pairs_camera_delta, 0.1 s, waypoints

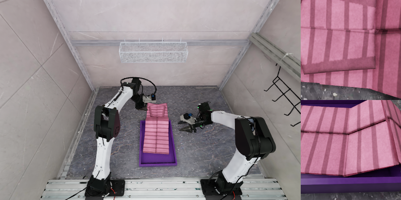R 195 173 792, -87 32 38, 0 -76 64, 47. L -31 48 866, 47 49 73, 4 82 -57, 50. Camera 801, 0 -64 -77

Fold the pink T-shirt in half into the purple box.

R: position x=+25 y=+28 z=-29 rotation rx=-0.5 ry=-3.3 rz=+1.0 grip=+1 | L: position x=+5 y=-19 z=+48 rotation rx=+9.0 ry=-9.8 rz=+9.7 grip=+1
